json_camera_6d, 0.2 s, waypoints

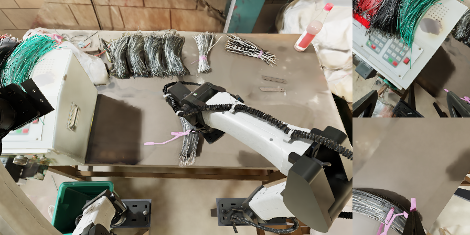R 121 32 644, 38 17 91, 54 75 -37, 2. L -322 -8 409, -32 -4 95, 80 -54 25, 94. Camera 715, 0 -43 -90
{"right": {"position": [0.121, 0.032, 0.644], "rotation": [0.751, -0.632, -0.189, 0.542, 0.755, -0.369], "gripper": 0.002}, "left": {"position": [-0.322, -0.008, 0.409], "rotation": [-0.500, -0.841, -0.208, 0.803, -0.540, 0.252], "gripper": 0.094}}

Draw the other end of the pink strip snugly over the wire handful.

{"right": {"position": [0.171, 0.048, 0.682], "rotation": [0.925, -0.270, -0.266, 0.136, 0.892, -0.431], "gripper": 0.000}, "left": {"position": [-0.322, -0.008, 0.409], "rotation": [-0.500, -0.841, -0.208, 0.803, -0.540, 0.252], "gripper": 0.094}}
